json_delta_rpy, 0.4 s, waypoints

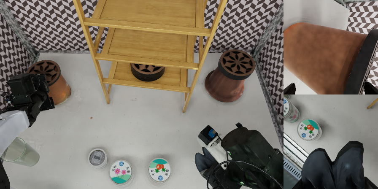R 120 -189 264, 31 28 -91, 66 -75 0, 73. L 445 387 131, 78 14 -62, 61 11 79, 94. Camera 2 -8 830, 51 1 -86, 1 -100 -1

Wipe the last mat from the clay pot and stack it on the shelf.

{"right": {"position": {"x": 0.0, "y": -0.1, "z": -0.1}, "rotation": {"roll": -0.1, "pitch": 0.1, "yaw": 0.0}, "grip": 0.34}, "left": {"position": {"x": -42.3, "y": -7.8, "z": -27.8}, "rotation": {"roll": -1.0, "pitch": 4.6, "yaw": 0.5}}}
